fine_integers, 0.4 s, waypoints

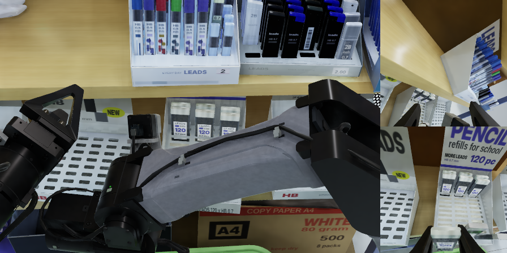R 205 40 126, 91 -15 -39, -9 -98 16, 32. L 187 155 269, 92 -40 1, -22 -48 85, 62. Camera -251 9 717, 67 -1 -74, -1 -100 1
20531,4026,12598,24809,135,16163,3187,18681,15475,26892,16477,5105,13261,6220

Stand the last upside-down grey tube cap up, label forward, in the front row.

20900,3859,13743,23957,495,16741,2788,18668,15460,26887,16479,5098,13256,6324
